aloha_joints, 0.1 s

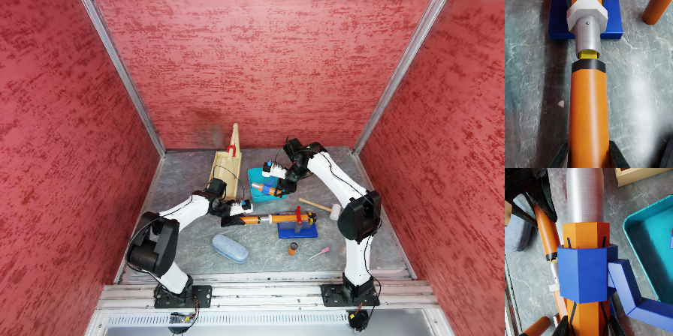R joints 24 117 116 -82 -30 -46, 342 -53 185, -11 49 -86, 94 -25 -25, 28. L joints -19 94 55 -35 40 63, 269 93 79, -2 -68 -73, -100 0 3, 28. Camera -116 51 888, 64 0 -77, -1 -100 0
[-0.334, 1.633, 0.962, -0.608, 0.703, 1.097, 0.30, 0.427, 2.045, 2.019, -1.423, -0.521, -0.796, 0.30]

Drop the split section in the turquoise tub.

[-0.329, 1.621, 0.963, -0.607, 0.705, 1.093, 0.00, 0.427, 2.045, 2.019, -1.423, -0.521, -0.796, 0.00]
